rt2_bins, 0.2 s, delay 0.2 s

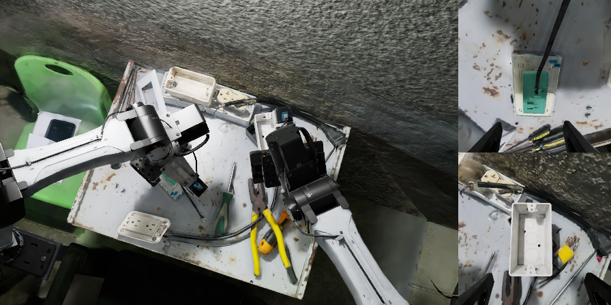R 360 -100 133, 48 24 -84, 47 -88 1, 95. L 273 127 82, 0 0 -100, -91 40 0, 66. Camera 108 -72 1121, 21 7 -97, 32 -95 0

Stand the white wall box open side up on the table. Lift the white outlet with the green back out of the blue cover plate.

0 128 128 128 128 128 128 0 128 127 124 127 128 127 81
